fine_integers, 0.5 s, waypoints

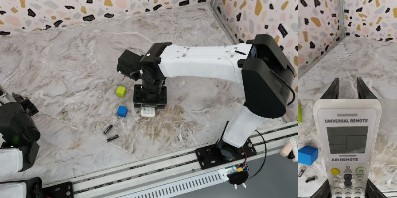R 197 -83 71, 1 8 -100, -27 -96 -8, 48. L 310 346 128, 89 43 -17, 43 -90 -2, 30. Camera -126 -4 698, 49 -12 -86, -25 -97 0
19688,-8251,7124,-30297,4097,-16,4813,31045,34565,12809,-21448,-4675,-18071,3043

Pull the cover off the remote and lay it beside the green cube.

22288,-6277,9693,-25682,6068,-381,423,30601,28977,14450,-24201,-6752,-20971,1640
